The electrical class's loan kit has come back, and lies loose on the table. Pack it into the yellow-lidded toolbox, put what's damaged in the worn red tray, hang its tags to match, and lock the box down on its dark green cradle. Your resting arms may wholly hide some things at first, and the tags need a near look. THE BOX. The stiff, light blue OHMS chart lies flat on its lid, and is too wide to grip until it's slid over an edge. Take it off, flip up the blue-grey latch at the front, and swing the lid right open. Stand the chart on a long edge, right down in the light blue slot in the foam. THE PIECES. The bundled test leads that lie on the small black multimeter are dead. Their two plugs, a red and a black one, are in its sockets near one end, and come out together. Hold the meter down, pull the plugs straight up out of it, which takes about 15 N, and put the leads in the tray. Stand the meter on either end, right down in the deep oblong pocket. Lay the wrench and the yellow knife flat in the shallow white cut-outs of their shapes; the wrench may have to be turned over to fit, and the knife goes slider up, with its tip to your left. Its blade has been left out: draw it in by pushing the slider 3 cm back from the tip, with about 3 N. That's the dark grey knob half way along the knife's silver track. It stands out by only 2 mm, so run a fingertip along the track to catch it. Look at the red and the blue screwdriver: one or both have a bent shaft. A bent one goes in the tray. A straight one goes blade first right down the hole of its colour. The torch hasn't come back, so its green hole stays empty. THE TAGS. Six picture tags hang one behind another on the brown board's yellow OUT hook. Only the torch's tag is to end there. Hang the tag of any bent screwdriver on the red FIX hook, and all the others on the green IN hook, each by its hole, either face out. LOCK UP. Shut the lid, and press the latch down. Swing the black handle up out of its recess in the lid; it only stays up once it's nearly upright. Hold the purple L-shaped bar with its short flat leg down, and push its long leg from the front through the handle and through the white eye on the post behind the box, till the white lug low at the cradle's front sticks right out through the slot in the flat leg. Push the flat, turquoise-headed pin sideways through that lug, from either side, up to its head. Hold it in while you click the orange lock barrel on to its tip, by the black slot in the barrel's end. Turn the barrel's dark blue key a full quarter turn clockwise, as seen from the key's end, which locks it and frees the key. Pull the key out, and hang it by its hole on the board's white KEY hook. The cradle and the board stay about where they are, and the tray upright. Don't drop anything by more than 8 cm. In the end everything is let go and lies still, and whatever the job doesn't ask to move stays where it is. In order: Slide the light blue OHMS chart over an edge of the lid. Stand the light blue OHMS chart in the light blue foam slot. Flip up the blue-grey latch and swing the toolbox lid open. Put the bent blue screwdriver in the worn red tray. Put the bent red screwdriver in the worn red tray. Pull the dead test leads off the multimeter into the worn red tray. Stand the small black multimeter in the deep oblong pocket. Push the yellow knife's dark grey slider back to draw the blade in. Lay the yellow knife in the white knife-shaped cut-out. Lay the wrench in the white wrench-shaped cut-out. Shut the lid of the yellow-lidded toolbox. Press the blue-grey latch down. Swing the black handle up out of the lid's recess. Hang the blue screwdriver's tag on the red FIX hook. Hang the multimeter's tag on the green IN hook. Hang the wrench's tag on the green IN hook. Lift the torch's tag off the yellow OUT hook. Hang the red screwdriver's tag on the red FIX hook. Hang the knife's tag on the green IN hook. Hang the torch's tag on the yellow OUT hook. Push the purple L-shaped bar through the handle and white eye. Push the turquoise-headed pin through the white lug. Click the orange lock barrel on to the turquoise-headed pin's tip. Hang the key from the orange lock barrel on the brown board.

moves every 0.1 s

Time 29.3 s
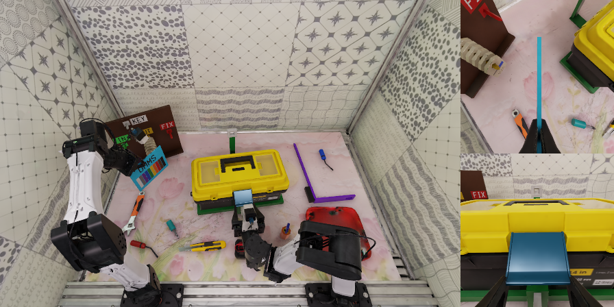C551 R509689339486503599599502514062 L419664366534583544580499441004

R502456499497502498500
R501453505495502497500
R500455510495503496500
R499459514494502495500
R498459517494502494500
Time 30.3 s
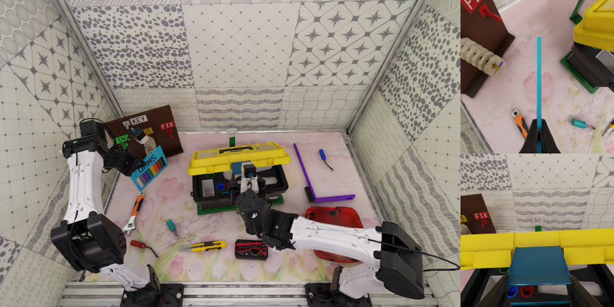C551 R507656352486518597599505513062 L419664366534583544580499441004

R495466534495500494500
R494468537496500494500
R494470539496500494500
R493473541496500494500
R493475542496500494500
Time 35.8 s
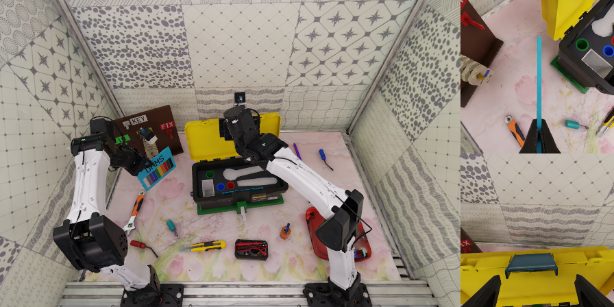C551 R503635392491533594600503509080 L428663365538583540575498434004

R506511480494496496500 L546475492504513496497
R515524484490497494500 L548477491503513495497
R521533488487497492500 L547479492502513495497
R526541494485497491462 L547483492502513494497
R533547500483497491462 L547485492502513494497
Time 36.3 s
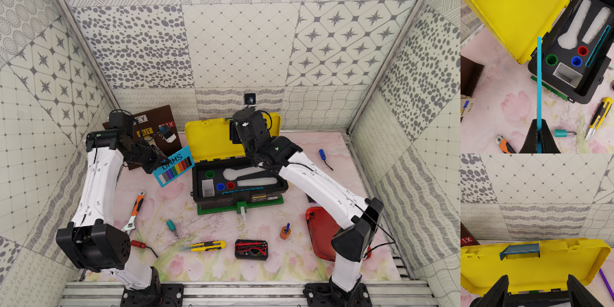C551 R511633386492536593600504507053 L445658363547581535562498421004

R536551504481497492480 L547488491501513494497
R535551504480496492500 L548489491502513494497
R533551502480495493500 L548489492502513494497
R532551500479495493500 L548490494503512494497
R532552500479494494500 L549491495503513494497
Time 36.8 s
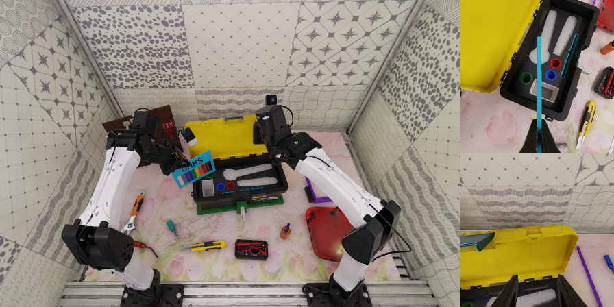C551 R529641389498548587600502501042 L463657359555579526546497411004

R532552501480494494500 L549492496503513494497
R531553500480493494500 L548493497502513494497
R530553501480493494500 L549494499502513494497
R528552503481492494500 L550495500502513494497
R528552503481492495500 L549496500501512494497
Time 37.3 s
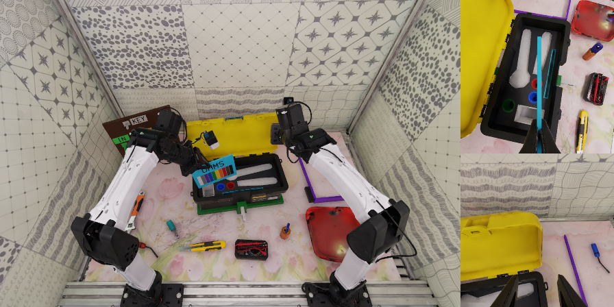C551 R544651392502559581600500498042 L480656356562577518529499404004

R527554505482492495500 L549496499501512494497
R526556507482492496500 L548496500501512493497
R525558508482492496500 L548497499501513494497
R524561511482492496500 L539503500501510494497
R523566513482491496500 L531508501501508495497
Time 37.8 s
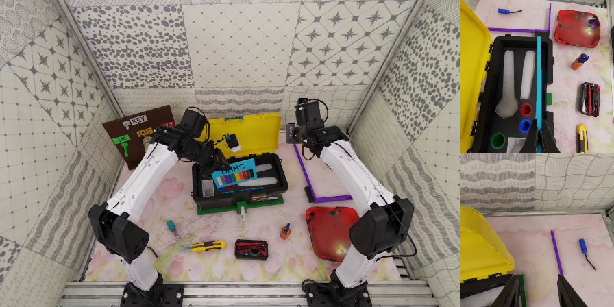C551 R559658396505566575600498495042 L496656355567574509515499401004

R522569514482491497500 L524513501501506495497
R523568515483491498500 L518520501500505496497
R523564516484492498500 L514525501499504497497
R523562516485492499500 L511524502500503497497
R523562516485492499500 L510513502501502497497
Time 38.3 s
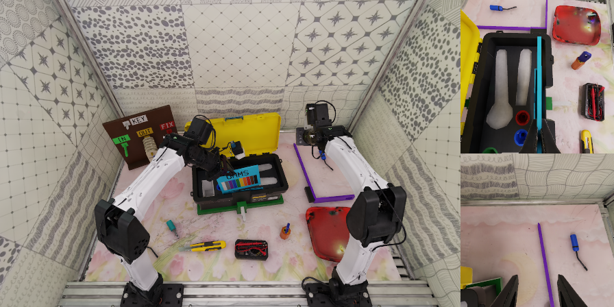C551 R572672403508573567600494494042 L499666355567574506512497401004

R523559517486492500500 L509503501502502496497
R523554517487492500500 L509495501502502496497
R523551518488492501500 L508495499502502497497
R524551517488492501500 L507496498501502497497
R524553516487492501500 L507496497500502497497
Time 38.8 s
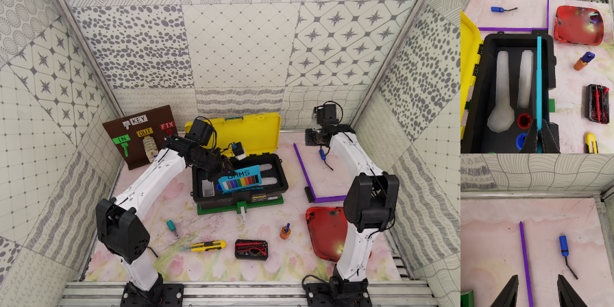C551 R586683410511578562599491493042 L500666356568573508512499401004

R525555515486492502500 L505497497500502497497
R525557513486492502500 L503498498
R525559510485492502500 L502499498
R524560507484493502500
R520558505484493503500
